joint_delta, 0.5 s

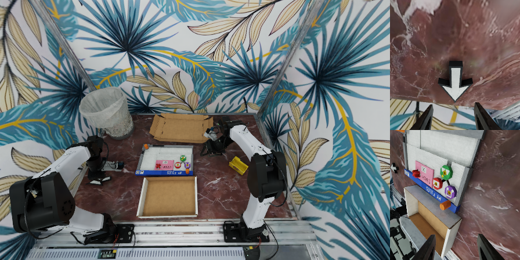R joints 11 108 88 -68 -38 -2, 331 -133 127, -10 61 -79, 21 -76 -61, 52. L joints 15 90 60 -60 -16 89, 244 415 67, -8 27 -96, -97 -26 1, 50. Camera -38 -64 798, 62 -1 -78, -1 -100 1

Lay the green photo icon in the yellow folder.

R500500500500500500501 L506522447577510506501
